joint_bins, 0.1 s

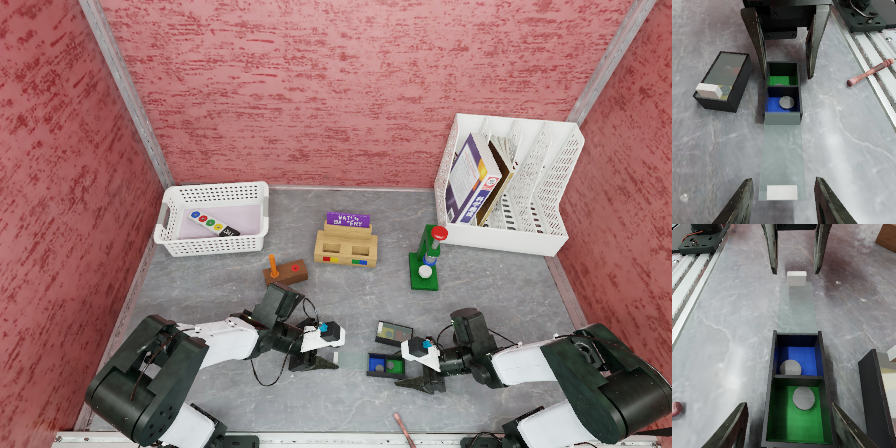R joints 22 87 14 19 -55 -47, 169 -94 23, 2 87 -49, 100 -3 -2, 60. L joints -29 86 29 -1 50 51, 188 58 53, -7 -83 -55, -100 8 0, 45. Camera -128 71 884, 64 -2 -77, 0 -100 2

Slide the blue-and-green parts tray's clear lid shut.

128 127 129 126 129 128 165 128 128 128 128 128 127 123
